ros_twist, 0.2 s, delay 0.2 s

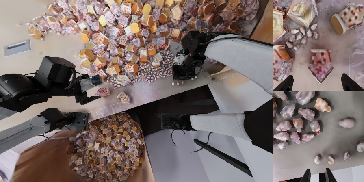R 239 -281 48, -15 -1 -99, 1 -100 1, 25. L 152 148 88, 16 -41 -90, -94 -34 -1, 78. Camera 69 -57 528, 19 0 -98, 3 -100 1

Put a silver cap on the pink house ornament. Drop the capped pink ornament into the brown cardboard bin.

right_twist: {linear: {x: 0.000, y: 0.000, z: 0.000}, angular: {x: 0.00, y: 0.00, z: 0.00}}
right_gripper: {position: 0.024}
left_twist: {linear: {x: 0.002, y: -0.001, z: -0.002}, angular: {x: 0.00, y: 0.00, z: 0.00}}
left_gripper: {position: 0.078}
